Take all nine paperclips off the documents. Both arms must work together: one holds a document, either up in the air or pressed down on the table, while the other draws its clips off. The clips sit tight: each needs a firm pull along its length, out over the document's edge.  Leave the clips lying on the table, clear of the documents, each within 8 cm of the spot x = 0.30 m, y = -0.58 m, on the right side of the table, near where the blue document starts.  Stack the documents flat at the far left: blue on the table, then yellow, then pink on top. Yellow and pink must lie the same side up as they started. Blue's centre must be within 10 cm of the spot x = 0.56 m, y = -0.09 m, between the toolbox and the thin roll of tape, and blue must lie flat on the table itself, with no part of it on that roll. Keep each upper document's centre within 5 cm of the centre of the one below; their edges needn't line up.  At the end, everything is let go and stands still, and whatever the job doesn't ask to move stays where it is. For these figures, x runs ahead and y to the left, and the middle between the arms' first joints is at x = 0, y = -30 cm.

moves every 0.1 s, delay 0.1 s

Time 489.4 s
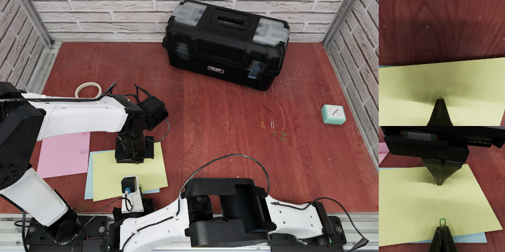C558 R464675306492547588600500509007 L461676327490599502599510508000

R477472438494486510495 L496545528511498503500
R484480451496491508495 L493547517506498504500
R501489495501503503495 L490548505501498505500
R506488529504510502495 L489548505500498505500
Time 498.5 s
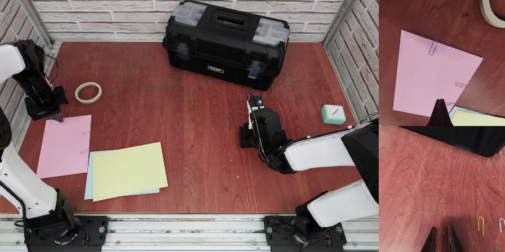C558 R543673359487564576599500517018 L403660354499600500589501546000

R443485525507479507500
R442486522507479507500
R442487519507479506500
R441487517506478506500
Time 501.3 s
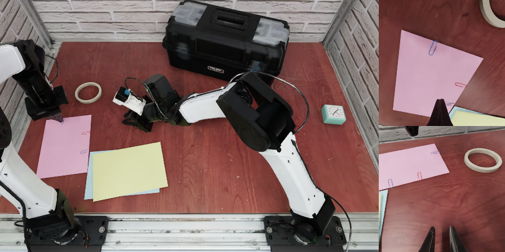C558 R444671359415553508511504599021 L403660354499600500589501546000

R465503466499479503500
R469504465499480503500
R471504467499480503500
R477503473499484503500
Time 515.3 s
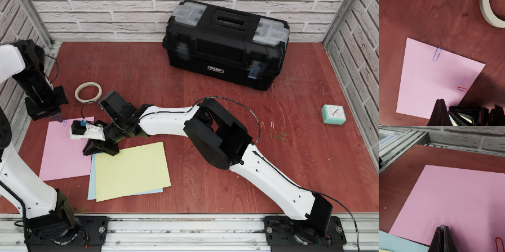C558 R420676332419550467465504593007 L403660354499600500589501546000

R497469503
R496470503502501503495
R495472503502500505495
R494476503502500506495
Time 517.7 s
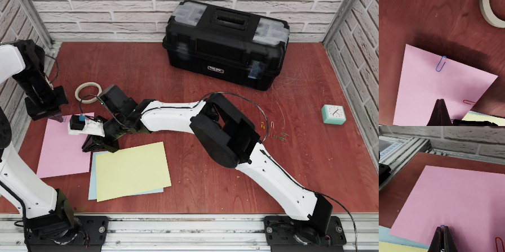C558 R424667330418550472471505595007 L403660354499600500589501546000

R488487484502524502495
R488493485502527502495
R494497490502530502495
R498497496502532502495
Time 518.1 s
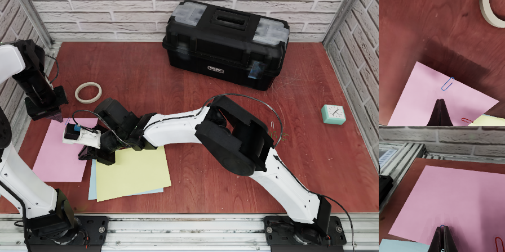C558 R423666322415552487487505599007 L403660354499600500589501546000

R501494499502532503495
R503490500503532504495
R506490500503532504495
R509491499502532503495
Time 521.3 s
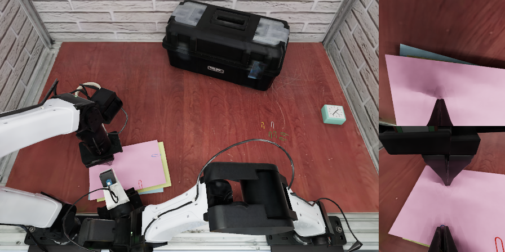C558 R448671305459551576589506544007 L443671324500600499592501539000

R511519501505503494495 L498519500501497500500
R509518500504502495495 L496518496499498501500
R507516499502501496495 L494515492497498502500
R505511499 L489517489496498505500
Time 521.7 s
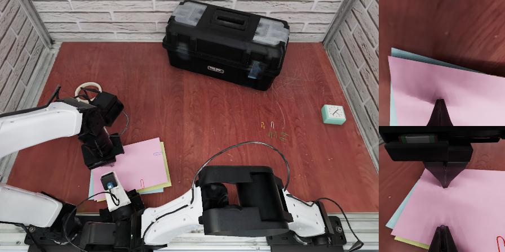C558 R449673305462548579590502543007 L443674324500600500592500540000

R505511499 L486523486495498506500
R505511499499500497495 L481530482493497509500
R505511499499500497495 L477536478492497511500
R508518488497496493495 L474537480494497512500
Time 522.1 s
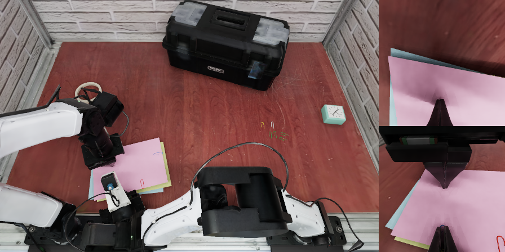C558 R449673305462547580591502542007 L443675324500600500592500540000

R510525478494492489495 L471541480494497514500
R513531468493489486495 L471541486497497514500
R516536459492487482495 L471540492499497514500
R518539453491485480495 L471539499503496515500
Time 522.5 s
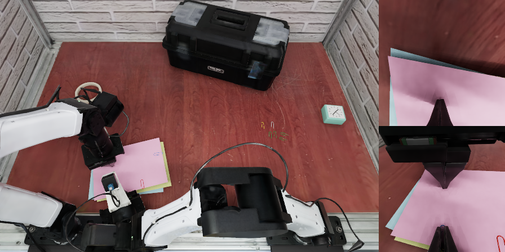C558 R449673305462546580591503542007 L443675324500600500592500540000

R519542446490483478495 L471538507506496515500
R516536442490482480495 L471537511508495515500
R512530438491481482495 L471537514509495515500
R506516438493482488495 L471537514509495515500
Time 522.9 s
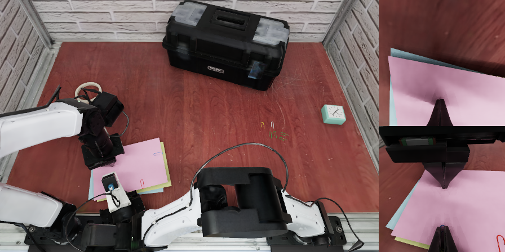C558 R449673305462546580591503542007 L443675324500600500592500540000

R499502438494483493495 L471537514509495515500
R493489440495484498495 L471537516510495515500
R492489442495484498495 L471537517510495515500
R490486444495485499495 L470537519511495515500
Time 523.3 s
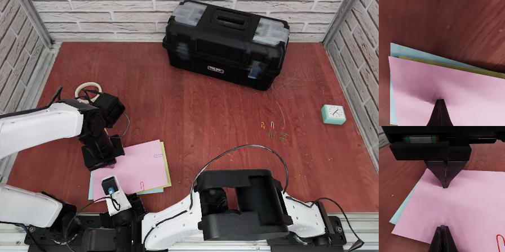C558 R450673303461545580591503542007 L443675323499600498592501539000

R489482445496485501495 L470537520511495515500
R490482443496485501495 L470537520511495515500
R492482441495485501495 L470537521511495514500
R499487457497491500495 L472537511507496513500
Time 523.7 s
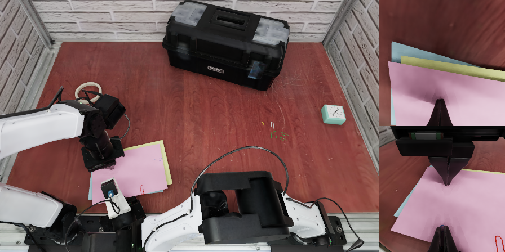C558 R449675293456547576587502549007 L442675322498600498592503539000

R500500500500500500495 L500500500500500500500
R500500500500500500495 L500500500500500500500
R497497499 L499499506
R498496492 L499501507
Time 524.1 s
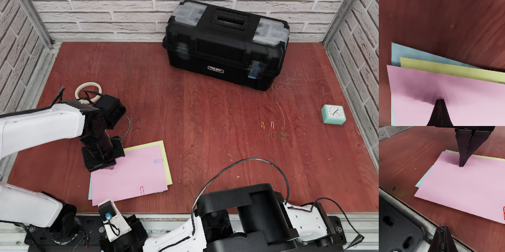C558 R450676288454548574586502552007 L442676323498600498592503539000

R498496493499497499495 L499501507
R497496495499497499495 L499501506
R497496496 L499501506
R497496496499497499495 L499501506
R505485502 L499501506
R512473509499499499495 L499501506
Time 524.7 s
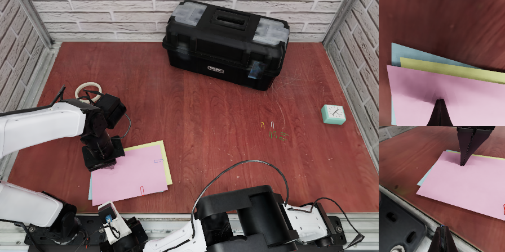C558 R450676288453548574585502552007 L442676323498600497592503539000

R513470510 L500501506
R516470521499503501495 L500501505
R518470530500506504495 L500501504
R523470539500508504495 L499501503
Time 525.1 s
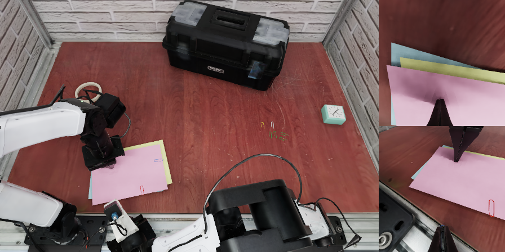C558 R458676290456553572584497554007 L442676323498600497592503539000

R523470542501509506495 L499501502
R523471541501509507495 L499501502
R523472539501509508495 L499501502
R522473538501508508495 L499501502
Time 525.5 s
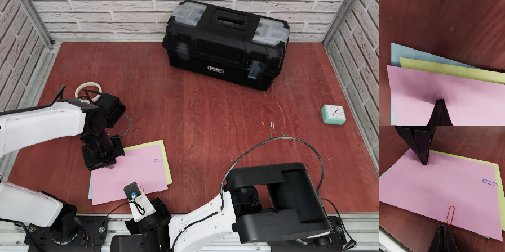C558 R469675301463556575588495547007 L443675324498600498592503539000

R522472539501509509495
R523473539501509509495 L498501497
R524473539502509509495 L505495498498502502500
R524474538502509509495 L512488499497503502500
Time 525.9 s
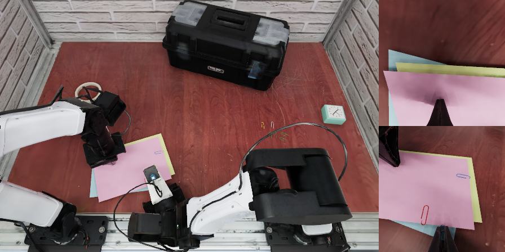C558 R480674311469557576591495540007 L443675326499600501592501540000

R524475536502508508495 L518482503498504503500
R523475535502508508495 L523483506499506503500
R525475535503508508495 L523487506499507504500
R525476535503508508495 L522492504498508505500
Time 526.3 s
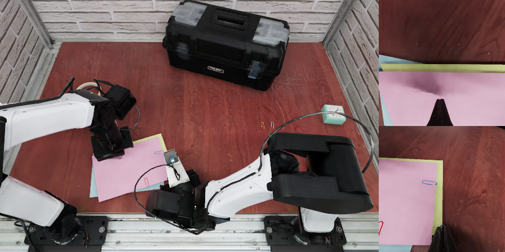C558 R491674321476558577594495533007 L450672331497600503595502532000

R526476534503508508495 L522494504499508506500
R526477534503508508495 L523494506500509506500
R527477534504507508495 L523494507500509506500
R527478533504507508495 L514494503500505504500
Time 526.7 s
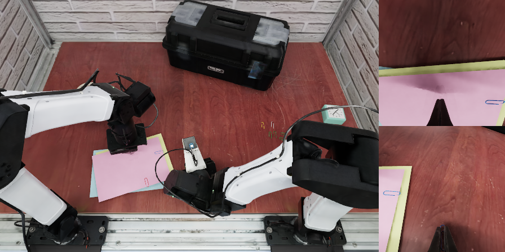C558 R504673329482560578597496525007 L459672335493600504598506521000

R528478533504507507495 L505494498499503503500
R527477532505507507495 L498494494498501503500
R528477532505507507495 L498495494
R529478532505507506495 L499495494
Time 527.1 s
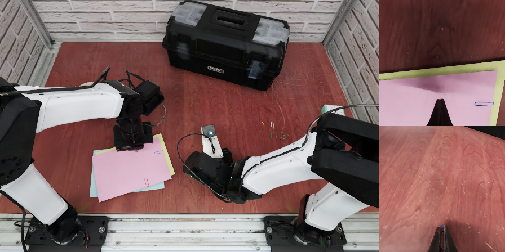C558 R516673337488561578598496518007 L460672336492600505598507519000

R528478532505507506495 L499495494
R528478531505506506495 L499496495
R530479530506506506495 L499497496
R527479528506505505495 L499498498
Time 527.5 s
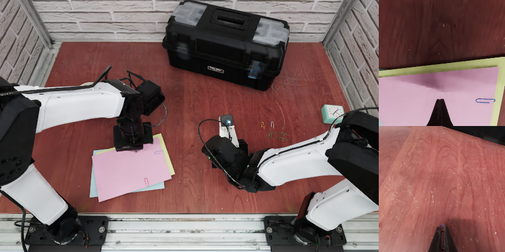C558 R529673344495563578599496509007 L460671334490599503598509518000

R527479528507505505495 L500498499
R527478530507505505495
R525478528507505504495 L501499501
R526477528507505504495 L501499501
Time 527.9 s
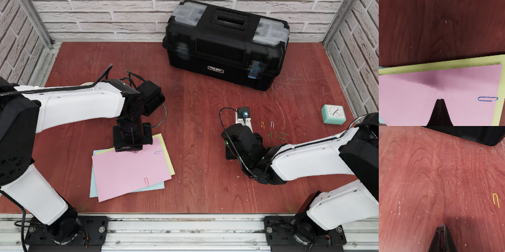C558 R540673350501564577600496502007 L460671334489599502598510518000

R528478528508505504495
R527479526508505503495
R525486525508505503495
R523492526508504503495
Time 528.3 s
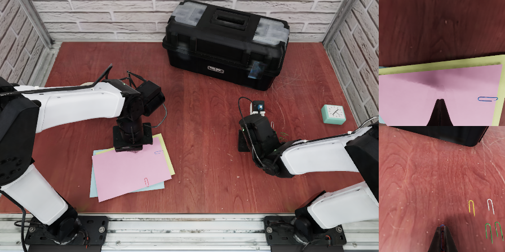C558 R550674354505565575600497496007 L460671334489599502598510518000

R518499524509503503495
R512503521509501502495
R504497516509500502495
R503497510506500501495
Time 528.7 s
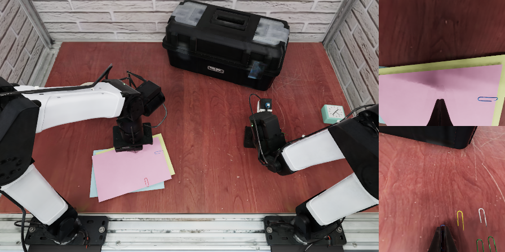C558 R554676360506561579600499493007 L460671334489599502598510518000

R503496505503500500514
R504496503
R505493503501501499509
R505489503
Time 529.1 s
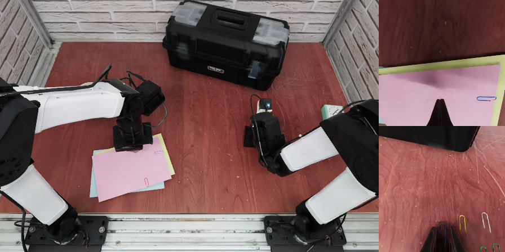C558 R554677360505561579600500494019 L460670334490599503598509519000

R501481501
R498474500
R488467497504501500500
R479463495506501501500
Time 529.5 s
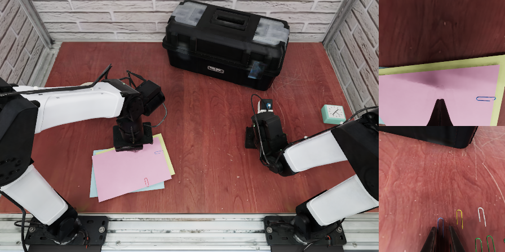C558 R553675357504564577600498496018 L460670334490599503598509519000

R472468490507501501500
R471476487507503501500
R482482492506505501500
R482482493508506502500
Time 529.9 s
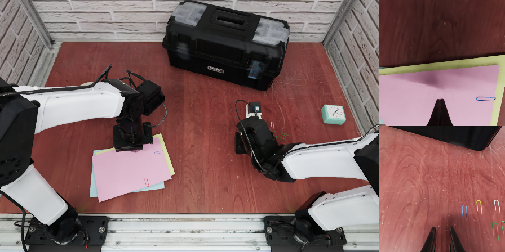C558 R542672349499564577600497504018 L460670334490599503598509519000

R478480493509506503500
R478479496509505504500
R476480496509505504500
R474481494509506504500
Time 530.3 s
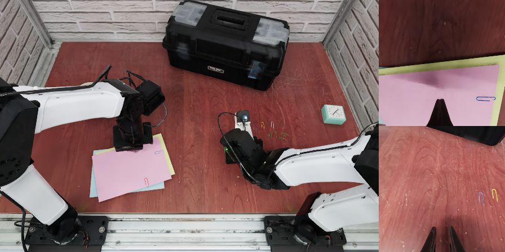C558 R536672344498563578600496505018 L460670334490599503598509519000

R476482494509505504500
R474481493509505505500
R474481491510506505500
R472481491509505505500
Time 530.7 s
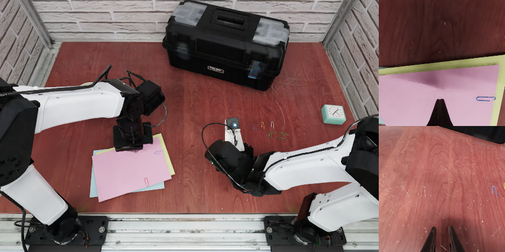C558 R526672338496562578600496509018 L460670334490599503598509519000

R470482490509505505500
R470482489509505505500
R467483487509504505500
R466483486509504505500
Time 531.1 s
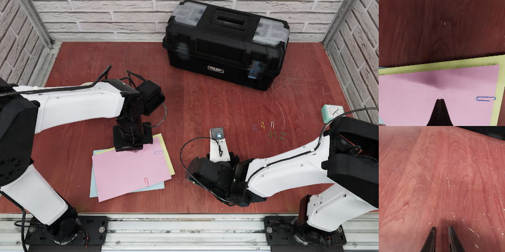C558 R515672331493560579599496512018 L460670334490599503598509519000

R467483485509504505500
R465483484509504505500
R477483491508504505500
R477483491508504505500
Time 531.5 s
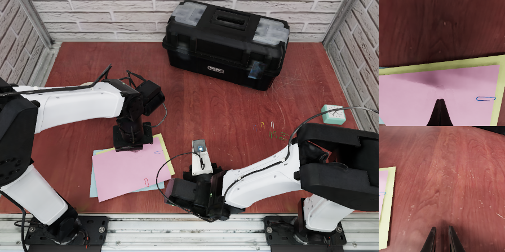C558 R504672323490559580599497514018 L460670334490599503598509519000

R475483489508503504500
R466484485508502504500
R463484483508501504504
R465484483508501504500
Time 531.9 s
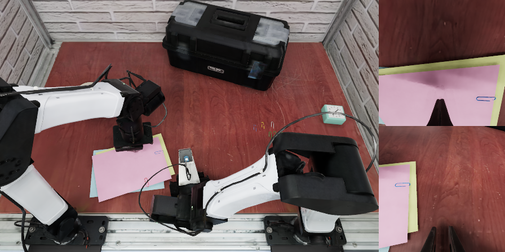C558 R495672317489558581599498516019 L460670334490599503598509519000

R470484485508501504500
R469484484508501504500
R467484484509501503500
R470484487509501503500
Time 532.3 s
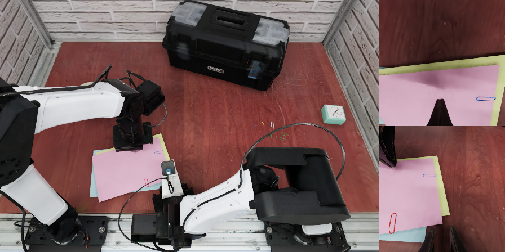C558 R482673308486556581598498518021 L460670334490599503598509519000

R472483487508500503500
R475483488508500503500
R474483489508500503500
R480483493508501503500
